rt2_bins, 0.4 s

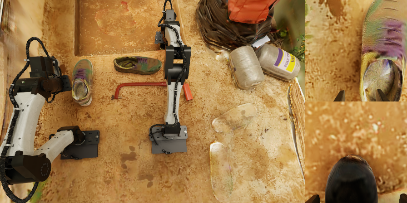R 552 -262 13, 34 -6 -94, -19 -98 -1, 90. L 247 259 154, 39 14 -91, 17 -98 -7, 35. Camera -36 -118 853, 25 -4 -97, -6 -100 3

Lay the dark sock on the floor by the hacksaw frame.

0 130 127 118 128 128 128 11 128 128 128 128 128 128 156
